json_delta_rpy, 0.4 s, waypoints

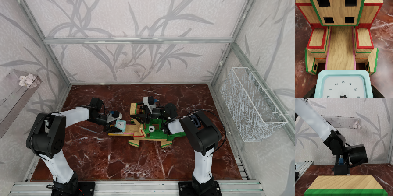R 317 17 244, 4 98 17, 100 -4 0, 63. L 312 99 97, -3 -84 -54, -100 3 0, 60. Camera -130 -57 876, 64 0 -77, 0 -100 -1

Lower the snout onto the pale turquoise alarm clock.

{"right": {"position": {"x": 0.0, "y": 0.1, "z": -0.2}, "rotation": {"roll": 0.0, "pitch": -0.1, "yaw": -0.3}, "grip": 0.65}, "left": {"position": {"x": 3.9, "y": -24.0, "z": 0.0}, "rotation": {"roll": -2.3, "pitch": -0.8, "yaw": 0.3}, "grip": 0.20}}
